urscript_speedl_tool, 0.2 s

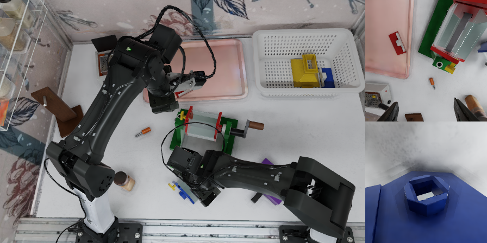R -38 867 159, -23 97 -2, 68 15 -72, 93. L -96 664 367, 10 98 17, 17 15 -97, 70. Camera 905, -8 91 40, 100 8 0

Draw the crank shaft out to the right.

speedl(in_tool([0.001, 0.006, -0.078, 0.01, 0.01, -0.03]), a=5) # right
rq_move(0) # right
speedl(in_tool([0.086, 0.050, -0.013, 0.01, 0.20, 0.36]), a=5) # left
rq_move(54) # left
